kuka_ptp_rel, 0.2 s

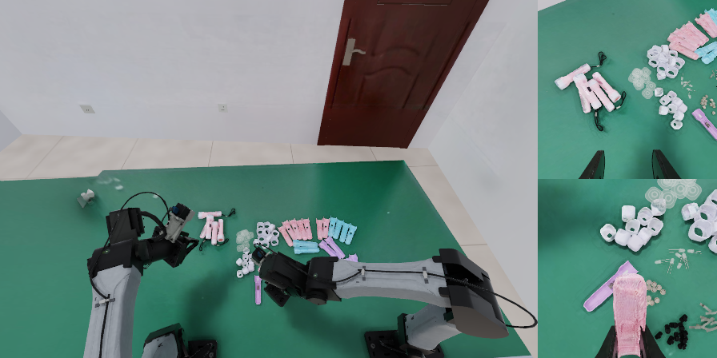R joints 72 93 62 -30 13 19, 160 50 93, 37 38 -85, 75 -66 3, 18. L joints 17 55 52 -56 37 42, 246 277 199, 57 -46 -69, -60 -80 4, 39. Camera -93 70 807, 68 -3 -73, -5 -100 0

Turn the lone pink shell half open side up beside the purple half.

R: PTP_REL {A1 1.02, A2 7.26, A3 9.76, A4 -10.04, A5 -0.56, A6 7.44}
R: GRIP(11.7)
L: PTP_REL {A1 2.80, A2 3.11, A3 3.56, A4 -2.68, A5 -4.94, A6 -1.47}
L: GRIP(40.0)
